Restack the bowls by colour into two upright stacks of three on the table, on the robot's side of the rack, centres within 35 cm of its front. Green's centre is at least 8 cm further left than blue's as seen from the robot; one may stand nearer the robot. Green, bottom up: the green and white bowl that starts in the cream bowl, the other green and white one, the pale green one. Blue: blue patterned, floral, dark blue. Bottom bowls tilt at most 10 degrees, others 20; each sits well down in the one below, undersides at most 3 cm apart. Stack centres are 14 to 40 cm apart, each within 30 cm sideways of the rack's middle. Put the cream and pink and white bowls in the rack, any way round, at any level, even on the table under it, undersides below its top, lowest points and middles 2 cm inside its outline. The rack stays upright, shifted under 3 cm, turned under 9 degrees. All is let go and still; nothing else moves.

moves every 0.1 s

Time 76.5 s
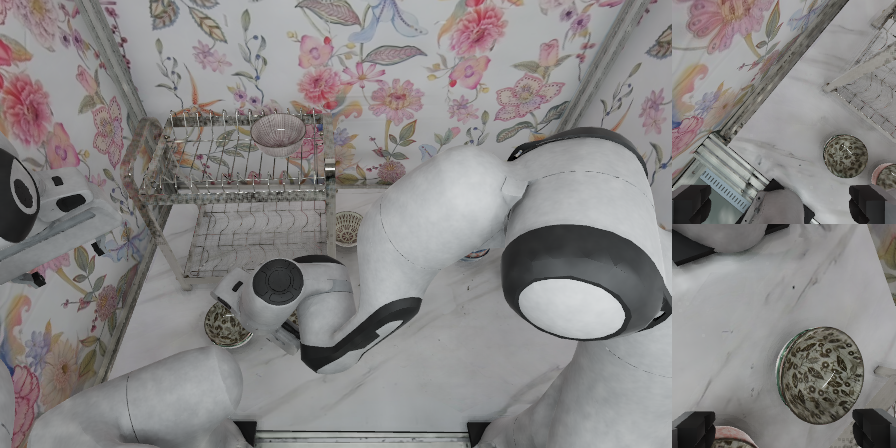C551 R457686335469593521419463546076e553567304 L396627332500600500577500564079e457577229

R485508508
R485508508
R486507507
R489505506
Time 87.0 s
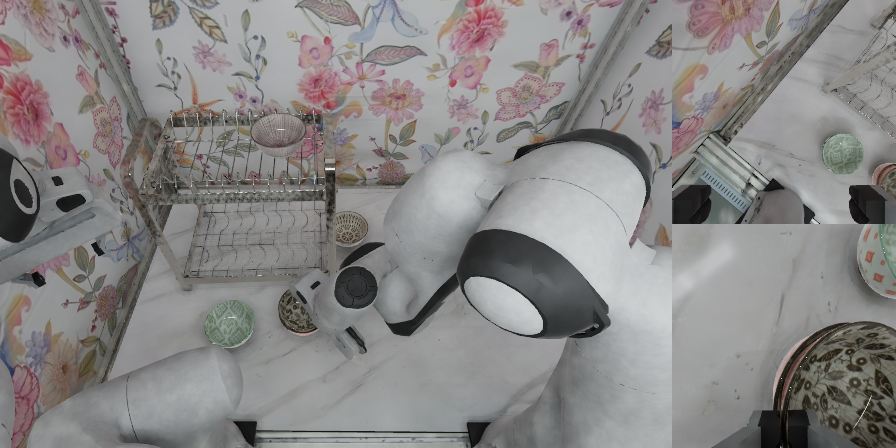C551 R490704344476594523434467567004e550569305 L396627332500600500577500564079e457577229

R499501498499500501527
R499501498499500500527
R500501498499500500523
hold
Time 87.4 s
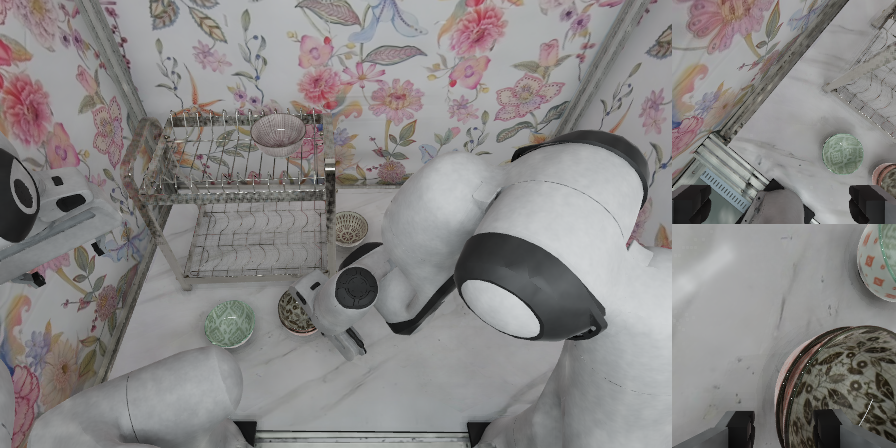C551 R489704343475594522434467567033e549569305 L396627332500600500577500564079e457577229

hold
R502501502
R502501502
R503500502
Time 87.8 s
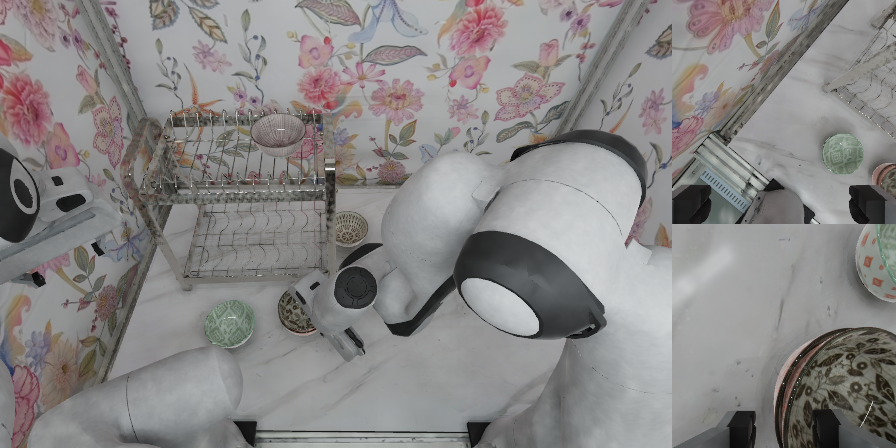C551 R489704343475594521435467568031e550569305 L396627332500600500577500564079e457577229

R503500501
R506484497
R510469492
R500456489501495499540
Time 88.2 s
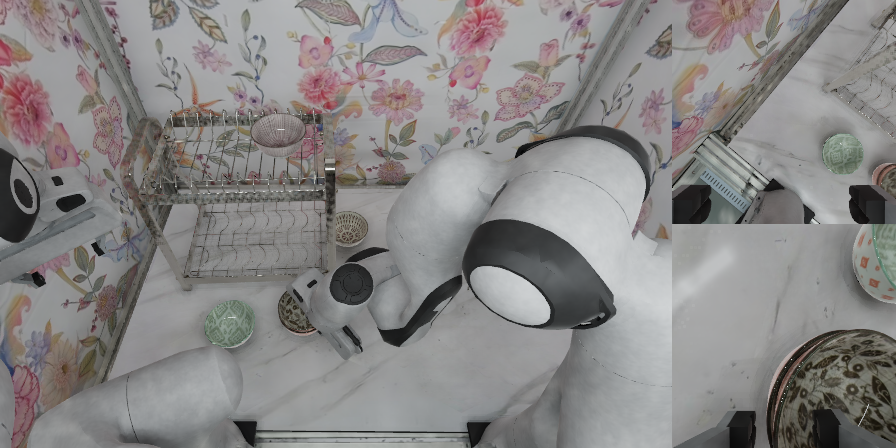C551 R488703344475595520434468568039e553568307 L396627332500600500577500564079e457577229

R493444487502492500540
R481454488504490500532
R472469488504490499511
R465486490503492499500
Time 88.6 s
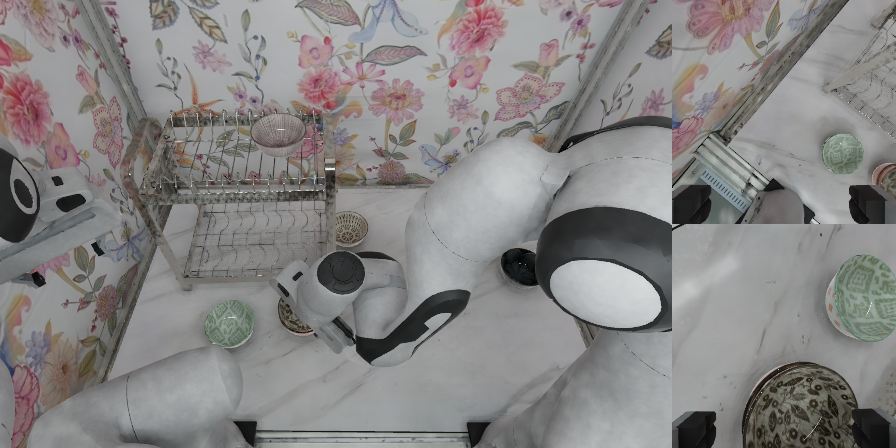C551 R481691340473594520428467561076e562563304 L396627332500600500577500564079e457577229

R458497493502492499500
R452502497502492499500
R451507499501492499500
R459508500501494499500
